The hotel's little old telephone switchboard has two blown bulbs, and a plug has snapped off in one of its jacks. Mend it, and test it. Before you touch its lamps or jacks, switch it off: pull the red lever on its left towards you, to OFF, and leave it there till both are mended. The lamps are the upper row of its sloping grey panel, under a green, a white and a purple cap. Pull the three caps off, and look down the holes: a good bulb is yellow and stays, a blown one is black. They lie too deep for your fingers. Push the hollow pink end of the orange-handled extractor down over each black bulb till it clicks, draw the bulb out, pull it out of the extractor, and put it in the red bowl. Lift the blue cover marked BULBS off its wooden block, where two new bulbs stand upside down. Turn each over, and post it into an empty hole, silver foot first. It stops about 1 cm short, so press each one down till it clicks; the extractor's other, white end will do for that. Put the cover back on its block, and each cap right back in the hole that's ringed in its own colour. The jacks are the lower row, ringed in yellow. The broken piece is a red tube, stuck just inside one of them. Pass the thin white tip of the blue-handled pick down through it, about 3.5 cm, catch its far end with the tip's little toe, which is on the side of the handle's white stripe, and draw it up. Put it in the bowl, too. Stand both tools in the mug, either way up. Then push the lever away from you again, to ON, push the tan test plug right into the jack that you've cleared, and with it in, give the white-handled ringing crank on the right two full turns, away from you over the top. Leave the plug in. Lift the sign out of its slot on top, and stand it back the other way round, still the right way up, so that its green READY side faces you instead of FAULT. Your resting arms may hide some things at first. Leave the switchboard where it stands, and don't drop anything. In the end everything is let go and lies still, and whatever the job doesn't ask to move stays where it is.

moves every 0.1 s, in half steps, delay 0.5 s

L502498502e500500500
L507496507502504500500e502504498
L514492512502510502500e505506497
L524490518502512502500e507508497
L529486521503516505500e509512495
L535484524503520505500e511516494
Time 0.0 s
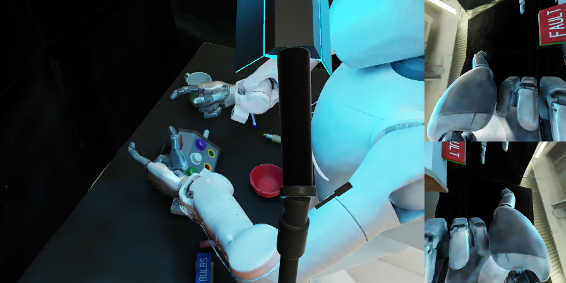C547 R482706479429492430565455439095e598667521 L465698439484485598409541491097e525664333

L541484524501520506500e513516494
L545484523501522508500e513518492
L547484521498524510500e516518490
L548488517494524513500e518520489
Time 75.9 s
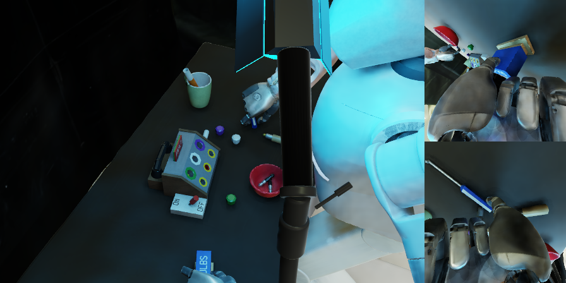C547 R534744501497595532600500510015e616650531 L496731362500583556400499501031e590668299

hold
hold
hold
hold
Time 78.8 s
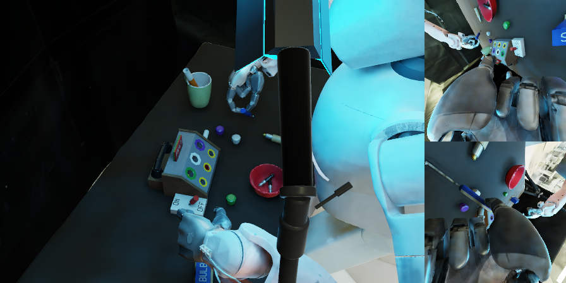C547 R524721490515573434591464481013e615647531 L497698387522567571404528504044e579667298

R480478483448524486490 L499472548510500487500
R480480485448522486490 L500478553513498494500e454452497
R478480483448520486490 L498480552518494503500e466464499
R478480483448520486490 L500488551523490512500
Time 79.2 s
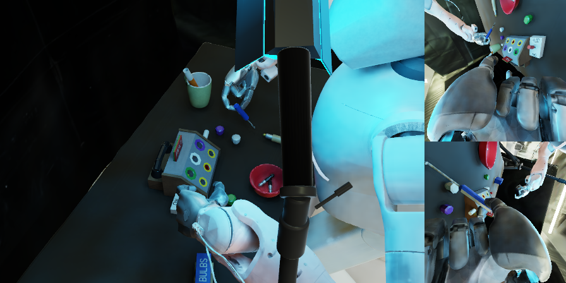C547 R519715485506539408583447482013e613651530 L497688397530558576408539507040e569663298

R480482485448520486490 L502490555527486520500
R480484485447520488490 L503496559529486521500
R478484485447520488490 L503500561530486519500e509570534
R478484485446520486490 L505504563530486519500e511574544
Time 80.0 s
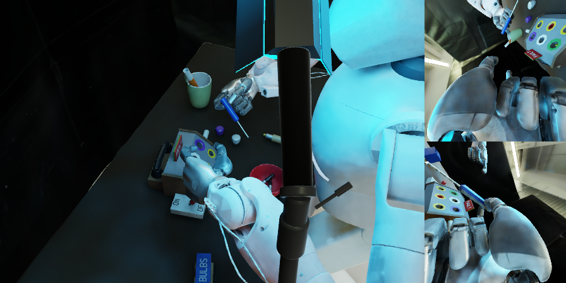C547 R509705478473461412567427512013e610662526 L498683420515532593404526507040e562670304

R478486487448520486490 L505510563530486519500
R478486485446522486490 L505510563529486521500
R478484485446522486490 L505508563530486519500
R478484485447520488490 L501502561520490513500
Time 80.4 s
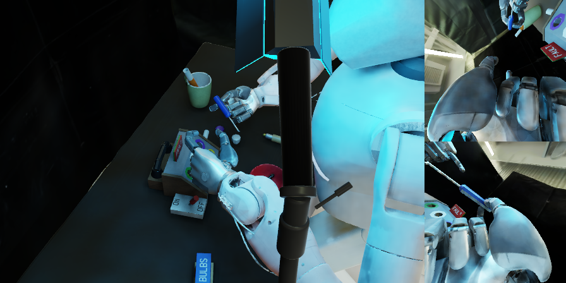C547 R504701475455433441563429532013e609668523 L498685434502512599400509500040e565687317

R478486487447520488490 L499498559513496508500
R489492490471510492490 L497496530507498505500e506512541
R499498494 L499496506e508504513
hold
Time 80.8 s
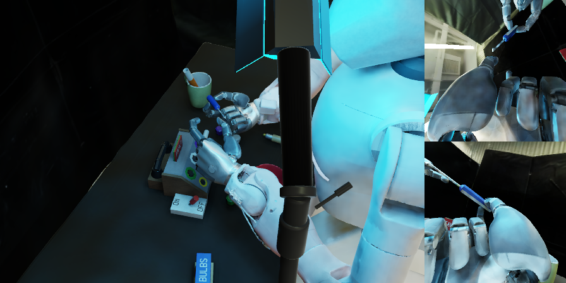C547 R499697473440422481562440550013e608674519 L499688447491489599401495490040e569698334

hold
hold
L500498516
L497496532498500498500
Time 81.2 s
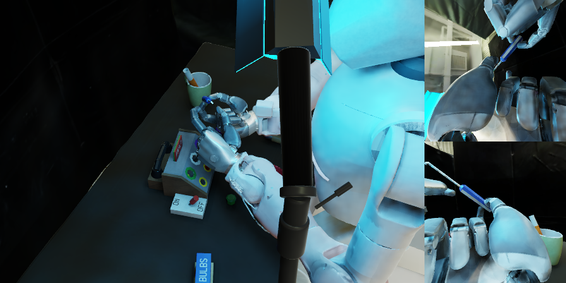C547 R497695471435424504564448557013e607678516 L499687454489483598401492487040e570703345

L495492530498500498495
L496494524500500500495
L497496522
L497496522
L498496512500500500472
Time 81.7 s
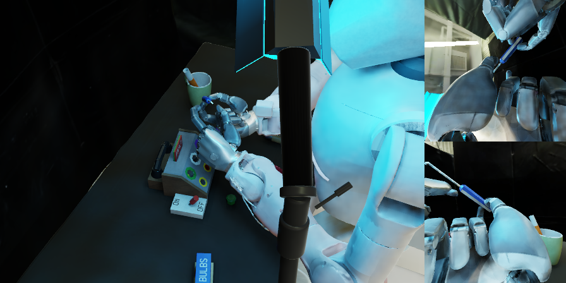C547 R496695471435424504564448557013e607678516 L499687458489484598401493488040e570703347

L500498502500500500472
L500500500500500500495
L500500500500500500495
L500500500500500500495
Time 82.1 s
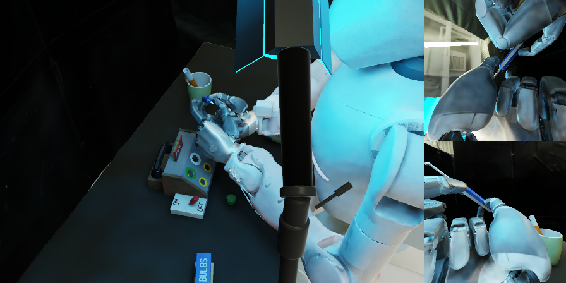C547 R496695471435425504564448557013e607678516 L498686463489484598401493488034e568703351

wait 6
R500500500500500500526
R500500500500500500526
R500500500500500500517
hold
hold
hold
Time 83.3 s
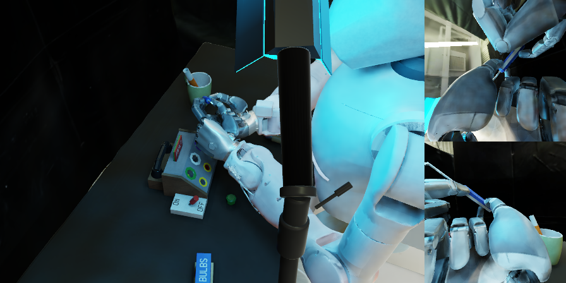C547 R496695471435425504564448557017e607678516 L498686463489484598401493488013e568703352

hold
hold
hold
R516514500504500503500
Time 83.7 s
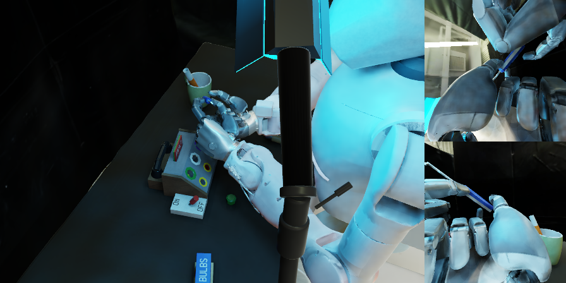C547 R496695471435425504564448557034e607678516 L498686463489484598401493488013e567703351

R531526499507500505500
R524498502530504513500 L499526467487506516490
R512466504551506522500 L496550435475510531490
R507456507553504526500 L495558426471510532490
R506452511553506526500e515490510 L496558431471512532490
R507452509555506527500e519492511 L499548441465510531490
R507456507553504526500 L499536451461508532490
R507454507553504524500 L502530460459506532490
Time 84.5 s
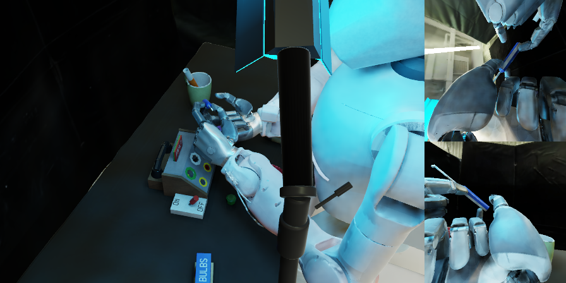C547 R501695470442419487570443544034e609677517 L498690456495492600402480493013e566701345

R507454507555506525500 L505526466457504532490
R503474507530504515500e518502503 L505524466457504532490
R499496504e518522491 L503522466457506532490
R502506498 L505522468457506530490e494468463
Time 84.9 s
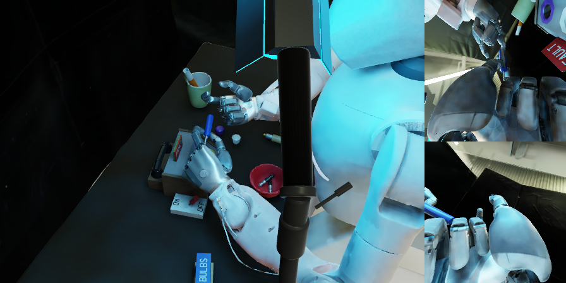C547 R503684472459421455583447518034e611674520 L499701444501518598411456509013e561694331

L505522468457504530490e497468467
L495526479470502522490
Re512518490 L485528490484502512490
Re512518490 L492516497493500505490
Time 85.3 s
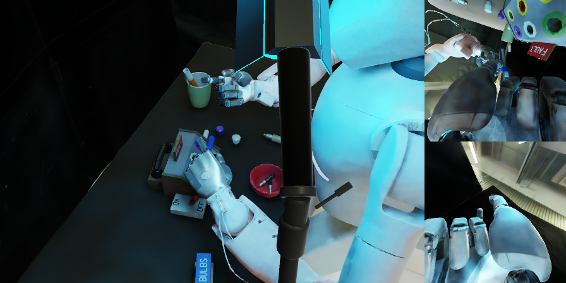C547 R503679474465429438589454503034e613671522 L500707437496549587424442530013e557686320

hold
hold
hold
hold
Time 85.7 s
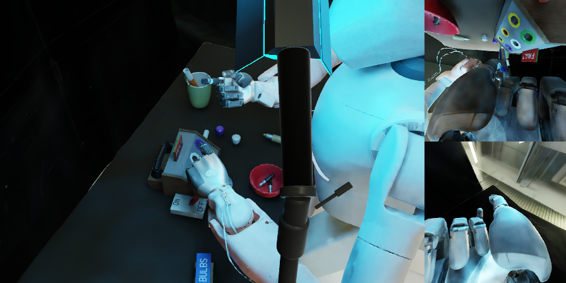C547 R503678474465429438589454503034e614673522 L499713432489567574435439545013e556682316

L471484465486492488490
L441470432469484475490
L431470425465482475490
L432472431465482475490
L430490453471476467490
L429508473475468462490
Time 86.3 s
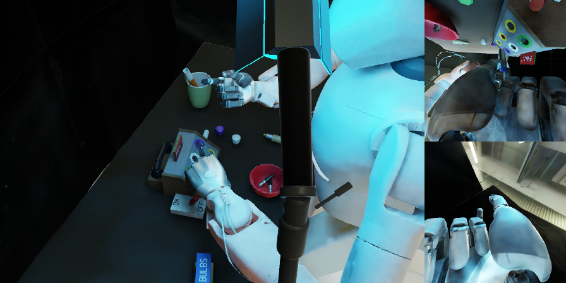C547 R504679473465429438589454503034e615674521 L497712430490571570431444547013e554679314

L440520495479468464490
L448528508481472467490
L477526521491486482490
L499518530e497524530
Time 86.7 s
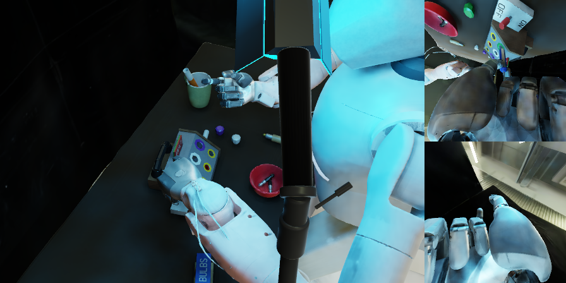C547 R504679473465429438589454503034e615674521 L481708415499588548414474545013e548672313

L504510525e501520522
L507498521
L505492519
L507490521
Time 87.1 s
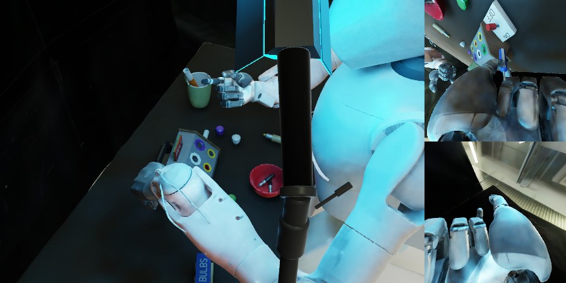C547 R504679473465429438589454503034e615674521 L471713416510592537404499529013e542677322

L510488526
L510490528
L510494528
L512494528
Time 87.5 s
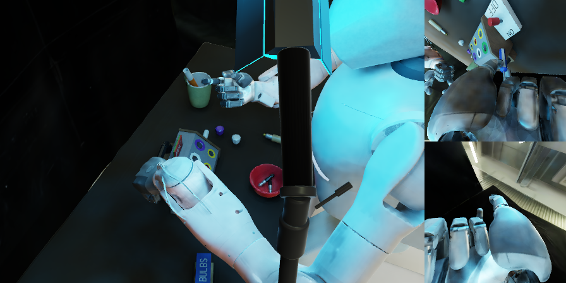C547 R504679473465429438589454503034e615674521 L471714421510593536404499528012e541680326

L512496528
L510498528
L510500526e504518525
L511502524e507520523
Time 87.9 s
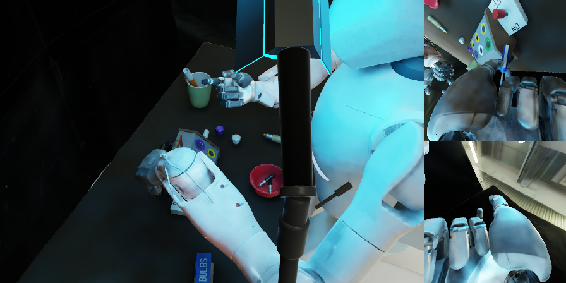C547 R504679473465429438589454503034e615674521 L472713425510593536404499528012e540681329

L509504518
L507502507
L506500503
L504500503
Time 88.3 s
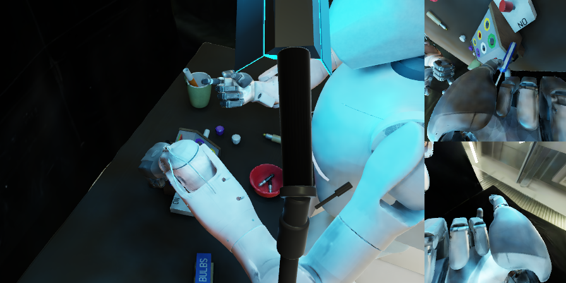C547 R504679473465429438589454503034e615674521 L474712430509593536404499528012e540683333

L504500503
L504500503
L504500503
L504500503
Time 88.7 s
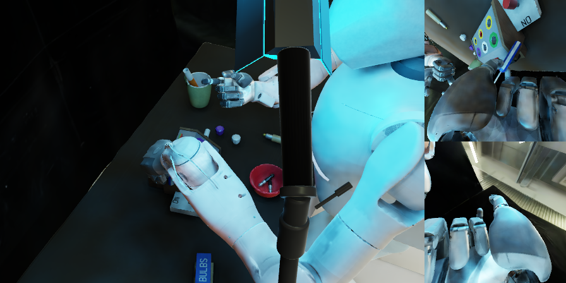C547 R504679473465429438589454503034e615674521 L474713432509593537404499528012e540684335

L501486494
L498472486
L504466486505506509490
L513464494509512518490
L524478500514520528490
L536490503518526539490
L540496502520528539490
L538496502520528539490
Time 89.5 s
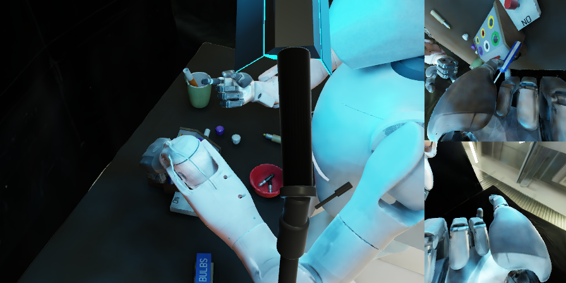C547 R504679473465429438589454503034e615674521 L475707430508592539405496531012e541683331

L544504505518526539490e531496468
L548510505519526537490
L560530507516520527490
L570548507511514518490
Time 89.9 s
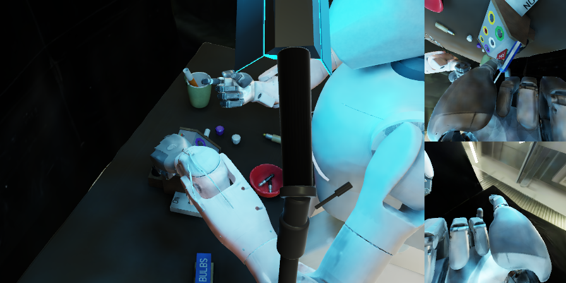C547 R504679473465429438589454503034e615674521 L482703431492585552417466544012e546681322

L545544507507510509490e507500495
L515540506503506505490e489498504
L499520504
L502504502
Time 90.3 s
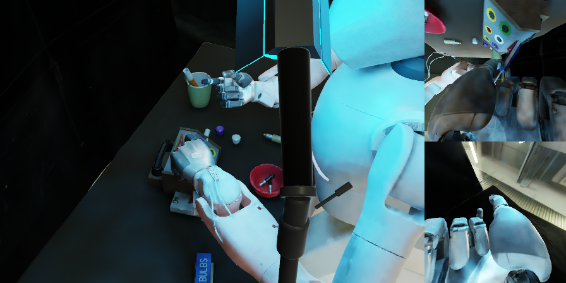C547 R504679473465429438589454503034e615674521 L493706432481573565439439551012e552680316

hold
hold
hold
hold
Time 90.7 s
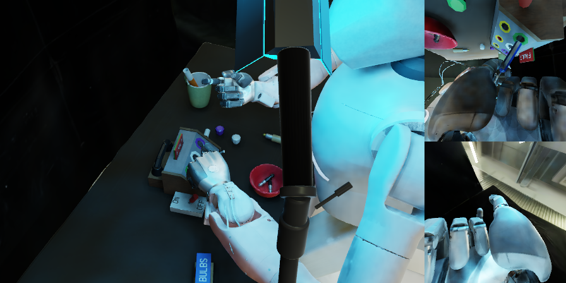C547 R504679473465429438589454503034e615674521 L500714434481570569445434551012e554680316

L494506501
L490510502
L487514504
L485518504e478494509
L487516504e475488506
L486512502
L487512504
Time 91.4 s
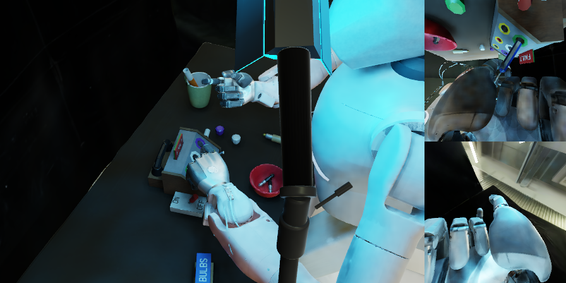C547 R504679473465429438589454503034e615674521 L499715434481570569445434551012e553681317

L489514504
L494510501
L498508498e490490498
L499508496e490490497
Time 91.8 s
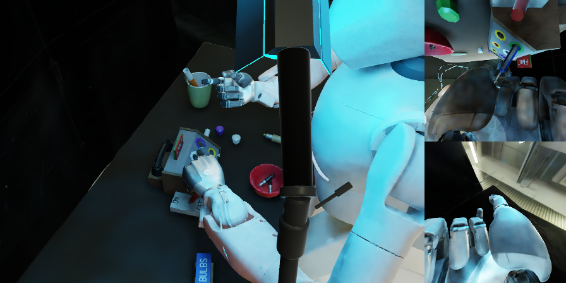C547 R504679473465429438589454503034e615674521 L495718434480570569446434552012e550681319

L499506496
hold
hold
hold
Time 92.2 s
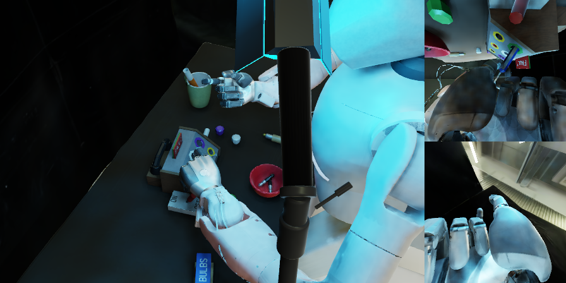C547 R504679473465429438589454503035e615674521 L495719436481569570446433551012e549681320

hold
L498502502496500497490
L496504501
L494502501
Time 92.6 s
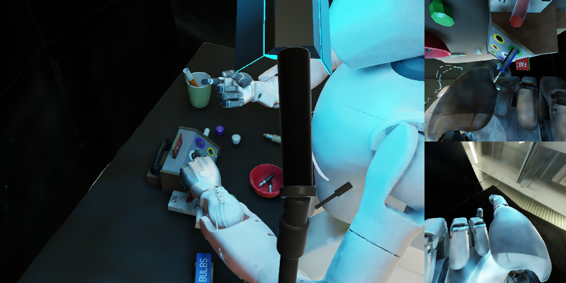C547 R504679473465429438589454503035e615674521 L494719435480569569446433551012e548680320

L493502503
L500500500
L500500500
hold
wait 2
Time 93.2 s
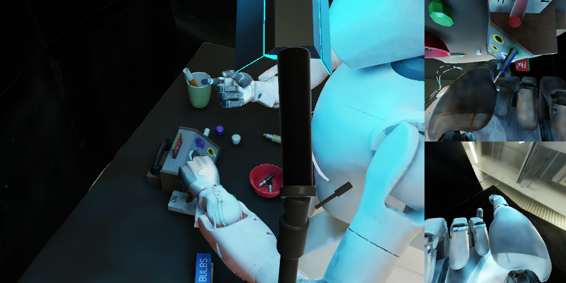C547 R504679473465429438589454503035e615674521 L493719436481570569445435552012e548680320

hold
R483526495528494500494 L513484496
R467550491557490501494 L525470494
R462552494560488503492 L527470506500502502490
R462554494561488501495 L527472520498504502490
R463554492562488501493 L528480553496508501490e474502522
R463554492562488503494 L526490581493512503490e462512549
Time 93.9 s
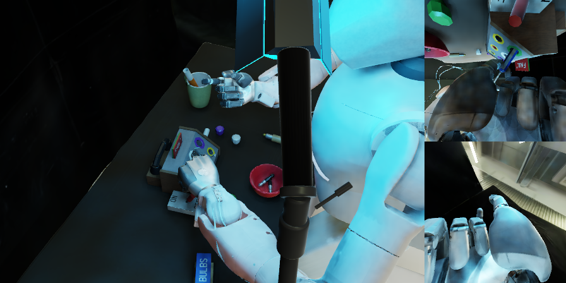C547 R502682473467436431589453501033e613674521 L495718435481571568445435552012e548680319

R461554492561488501492 L525488591493514503490
R461554492561490501495 L527488591495512503490
R463552492560490503495 L512498565497508504490
R463552492562488503500 L498510540498506502490e468492536
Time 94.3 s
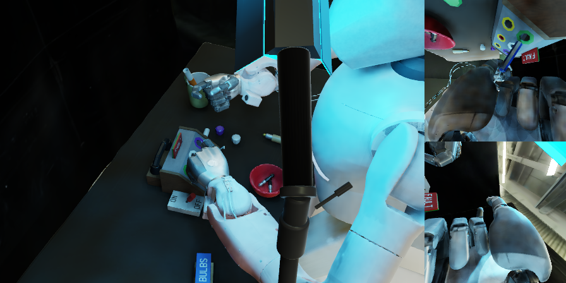C547 R494694471475476406590458487021e604671521 L501714441483573567447436556012e546679320

R463552492562488501492 L497508520e469480518
R465550491561488501495 L495494505
R479546495532494501500
R490544497
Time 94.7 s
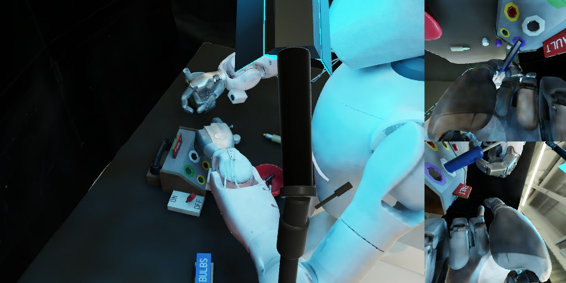C547 R486707470484523404592468477009e594666519 L505713458487575565453438563012e540682331

R498536500 Le480478499
R500518498 Le476472498
R500508500 L498496500
R502506500
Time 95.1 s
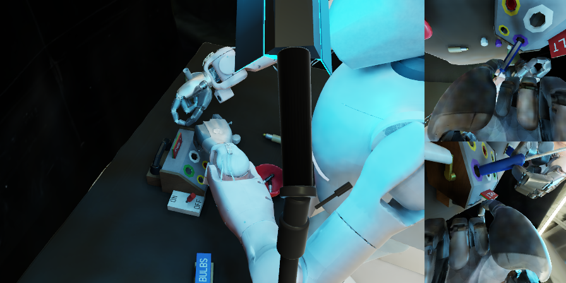C547 R479718469490558419594478474000e585663515 L505714460488576564455438564012e536680334

R502506500
R502506502
R502506500
R502506500
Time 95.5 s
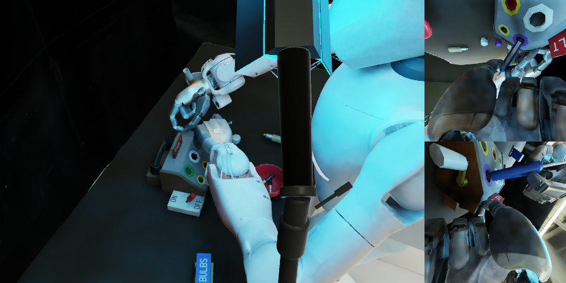C547 R479723468490557418594479474000e584665513 L505714460488576564455438564012e534677334

R502506502
R502506500
R504506501 L498502500503502496490
R506506501 L496504499505504495490
R506506501 L496506499
R504506501 L496506501
R504506501 L491512505e484488510
R504506501 L487518504e482486513
R504506501 L483514504
